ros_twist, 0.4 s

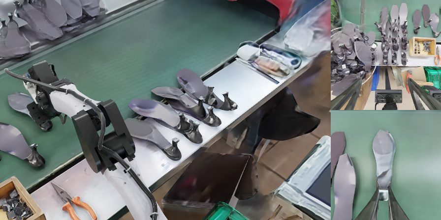R 657 -299 56, 64 -1 -77, -1 -100 0, 14. L 273 272 339, 49 -1 -87, 1 -100 2, 92. Camera -192 16 878, 51 -51 -69, -69 -72 1

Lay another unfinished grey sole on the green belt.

right_twist: {linear: {x: 0.000, y: 0.001, z: -0.001}, angular: {x: 0.00, y: 0.01, z: 0.00}}
right_gripper: {position: 0.000}
left_twist: {linear: {x: 0.000, y: 0.000, z: 0.000}, angular: {x: 0.00, y: 0.00, z: 0.00}}
left_gripper: {position: 0.092}
